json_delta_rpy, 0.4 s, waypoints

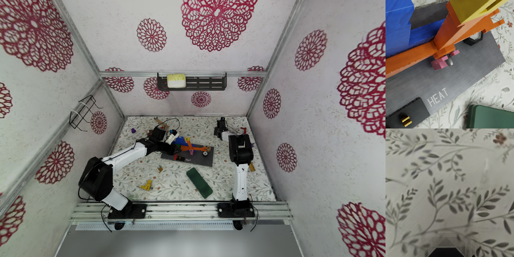R 564 -292 29, 69 -13 -71, -19 -98 -1, 30. L 317 29 144, 22 -68 -70, -60 -65 45, 27. Camera -118 -61 887, 64 -1 -77, -1 -100 0

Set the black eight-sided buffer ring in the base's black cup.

{"right": {"position": {"x": -166.1, "y": 28.1, "z": 55.0}, "rotation": {"roll": 0.1, "pitch": 1.1, "yaw": 17.6}, "grip": 0.00}, "left": {"position": {"x": 0.1, "y": 0.0, "z": 0.0}, "rotation": {"roll": 0.1, "pitch": 0.0, "yaw": 0.0}, "grip": 0.31}}
